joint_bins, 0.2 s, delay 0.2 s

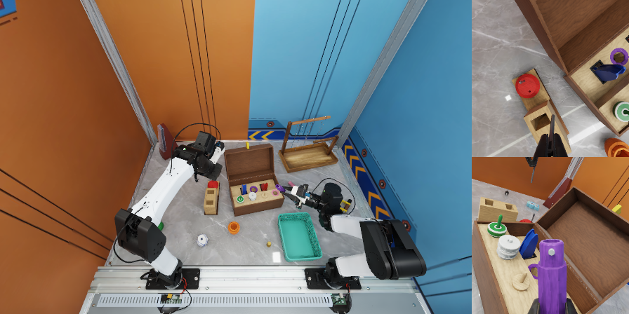R joints 4 81 21 50 -57 -35, 301 -140 157, 47 88 -10, 81 -38 44, 19. L joints -23 92 92 -64 2 6, 351 155 220, 40 -21 -89, -48 -88 -1, 5. Camera -127 59 879, 65 1 -76, 0 -100 -1

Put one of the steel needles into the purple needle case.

128 128 128 128 128 128 0 108 129 125 150 141 148 0
